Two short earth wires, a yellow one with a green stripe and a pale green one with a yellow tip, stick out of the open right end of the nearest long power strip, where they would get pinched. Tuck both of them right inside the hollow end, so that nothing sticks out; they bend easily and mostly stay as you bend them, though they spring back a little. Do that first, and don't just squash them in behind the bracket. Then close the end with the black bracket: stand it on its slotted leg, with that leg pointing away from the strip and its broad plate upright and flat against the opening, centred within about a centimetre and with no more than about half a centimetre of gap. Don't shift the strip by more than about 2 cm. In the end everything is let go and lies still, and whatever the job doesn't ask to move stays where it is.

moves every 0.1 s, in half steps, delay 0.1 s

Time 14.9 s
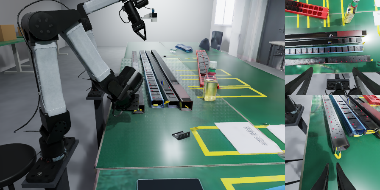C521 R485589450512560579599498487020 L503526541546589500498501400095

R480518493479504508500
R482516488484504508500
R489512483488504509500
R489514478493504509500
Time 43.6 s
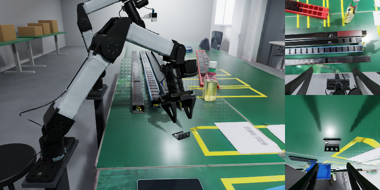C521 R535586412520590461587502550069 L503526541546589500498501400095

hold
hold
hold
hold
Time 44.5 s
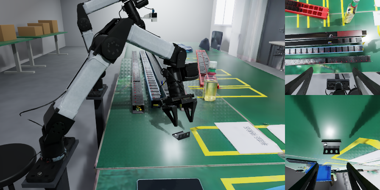C521 R536590410520590461588501548069 L503526541546589500498501400095

R501542491
R499536492
R497532493
R495528493
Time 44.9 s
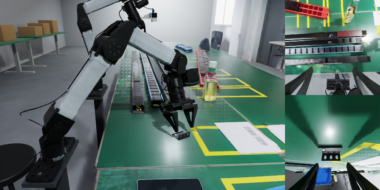C521 R537594409520590461588501548069 L503526541546589500498501400095

R494528496
R494530496
R493532494
R493528494
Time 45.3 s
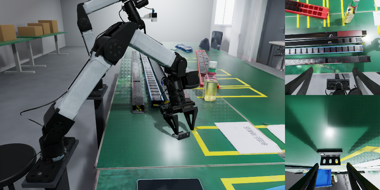C521 R537597410521590461588500548069 L503526541546589500498501400095

R492522495
R493514494
R492512495
R491512493
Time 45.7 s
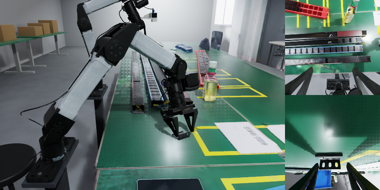C521 R538599410521590461588500548069 L503526541546589500498501400095

R491512493
R492508495
R497504497
hold
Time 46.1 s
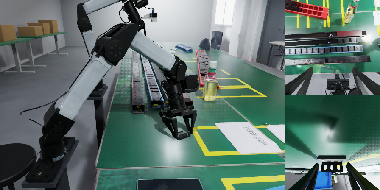C521 R537600409520590461588501548069 L503526541546589500498501400095

hold
hold
R500500500500500500460
R500500500500500500460
R500500500500500500460
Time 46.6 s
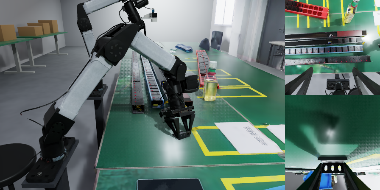C521 R537600409520590461588501548051 L503526541546589500498501400095

R500500500500500500460
R500500500500500500460
R494476507510502503490
R486452514519504505490
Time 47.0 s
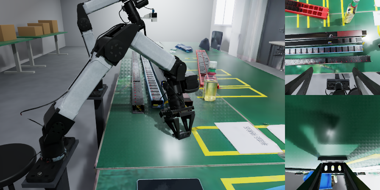C521 R536600409520590461588501548051 L503526541546589500498501400095

R475446525534508510490
R464438535546510512490
R462434547553512509490
R460438552557514510490
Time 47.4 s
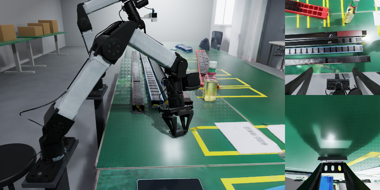C521 R533598411513595472589501545051 L503526541546589500498501400095

R452450553558514512490
R450458554560516515490
R451458556561516513490
R459454561563516512490
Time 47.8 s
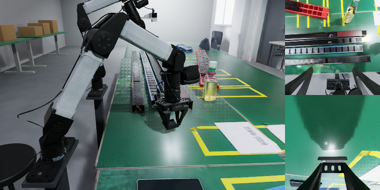C521 R526594416504600496592498540051 L503526541546589500498501400095

R461452566564516510490
R463452570566518509490
R459458572566518509490
R460460574566518509490
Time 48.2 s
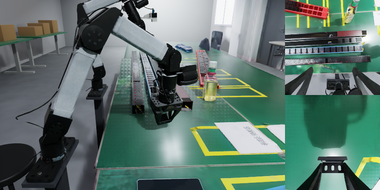C521 R518592422496598521595497532051 L503526541546589500498501400095

R463464577568516508490
R467466580568516508490
R467470581569516507490
R468472583569518507490
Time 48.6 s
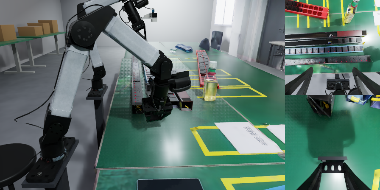C521 R509594429490589545597499523051 L503526541546589500498501400095

R467472586571518505490
R470472589571516505490
R475468589572516502490
R475466596574514501490
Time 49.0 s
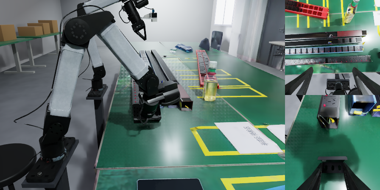C521 R499599435489574567599504512051 L503526541546589500498501400095

R490456579559508496490
R496458572548506496490
R500466566542506497490
R496472557536502499490
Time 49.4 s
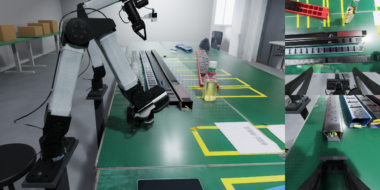C521 R495599444494557582600503506051 L503526541546589500498501400095

R498478555528500500490
R507476551519498499490
R504480548514498497490
R502480538512498498490
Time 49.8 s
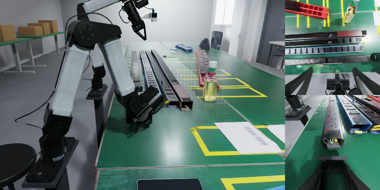C521 R494600449495549587600503505051 L503526541546589500498501400095

R504482533510498498490
R505486530507500497490
R506488532507498497490
R505490535506498498490
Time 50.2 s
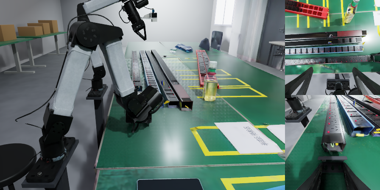C521 R494600452494547588600503505051 L503526541546589500498501400095

R505492535
R505492528
R504492522
R505492517
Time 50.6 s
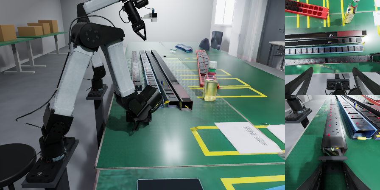C521 R494600455494546588600502506051 L503526541546589500498501400095

R506492515
R506492515
R506492515
R505492513
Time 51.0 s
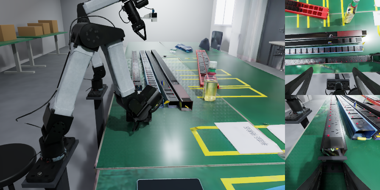C521 R494600455494546588600502506051 L503526541546589500498501400095

R504492509
R504492505
R504494505
R503494503
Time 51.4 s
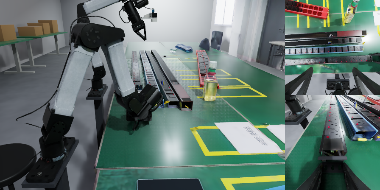C521 R494600456494546588600503505051 L503526541546589500498501400095

R503494503
R503494503
R501494502
R501494502
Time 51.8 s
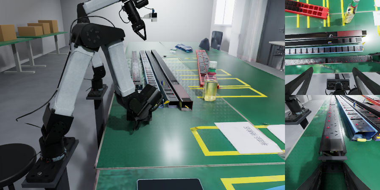C521 R495600457494546588600503505051 L503526541546589500498501400095

hold
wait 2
R499504503
R500510504
R498512505
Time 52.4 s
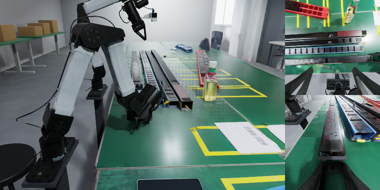C521 R495599457494546589600502505051 L503526541546589500498501400095

R499512503
R498508501
R497508499
R497508499
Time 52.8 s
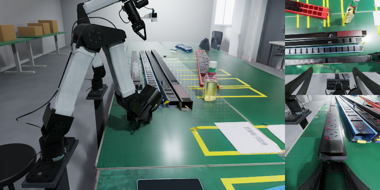C521 R495600457494545589600501506051 L503526541546589500498501400095

R498506501
R497504503
R498504505
R498502507
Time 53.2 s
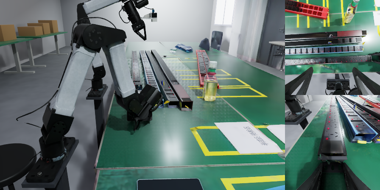C521 R495600458494545589600501506051 L503526541546589500498501400095

R502502506
R503502503
R503502503
R503502503
R503502503
R503502503
R503502503
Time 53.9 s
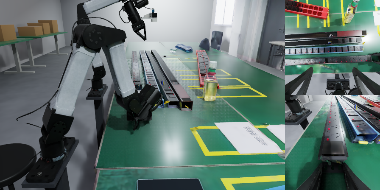C521 R494600458493545589600502507051 L503526541546589500498501400095

R503502503
R503502503
R503500503
R503500503
R503502503
R503502503
R503500503499502498514
R503500503499502498506
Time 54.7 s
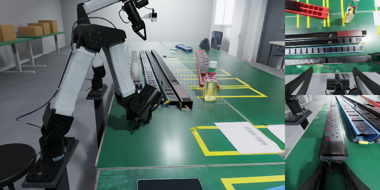C521 R494600458493545589600502507051 L503526541546589500498501400095

R503500503499502498505
R500504494
R500504489
R498504490
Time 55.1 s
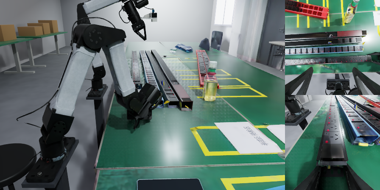C521 R495600460494546589600501506057 L503526541546589500498501400095

R497504493
R496498489501500502515
R496492484501500502515
R497472469501500502509
R497452454
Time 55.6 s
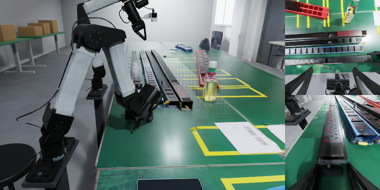C521 R495600459495545589600501505071 L503526541546589500498501400095

R496428435
R493410426502494499500
R481434445501490502500
R471468470500488506500
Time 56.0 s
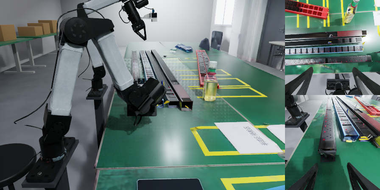C521 R499590449500546589600498501071 L503526541546589500498501400095

R469492491499488509500
R474494499503490507500
R482488503504492505500
R484486504505492502500
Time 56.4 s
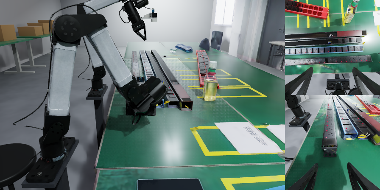C521 R497589446498547588600501502071 L503526541546589500498501400095

R488488502505494502500
R493488503504496500500
R497488503
R501490502
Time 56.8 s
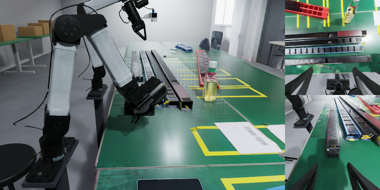C521 R495588446494546589600503505071 L503526541546589500498501400095

R503492501
R503496501
hold
hold
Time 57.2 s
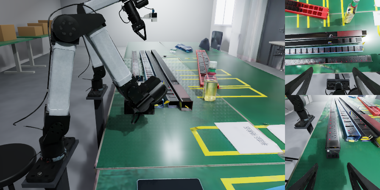C521 R495587447494545589600503505071 L503526541546589500498501400095

hold
hold
hold
hold
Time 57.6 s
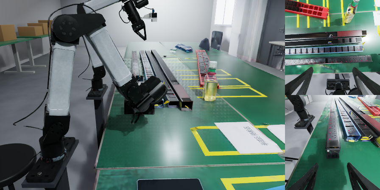C521 R495587447494545589600503505071 L503526541546589500498501400095

hold
hold
hold
hold
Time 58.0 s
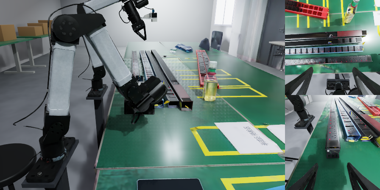C521 R495587447494545589600503505071 L503526541546589500498501400095

hold
hold
hold
hold
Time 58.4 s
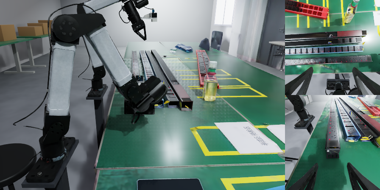C521 R495587447494545589600503505071 L503526541546589500498501400095

done
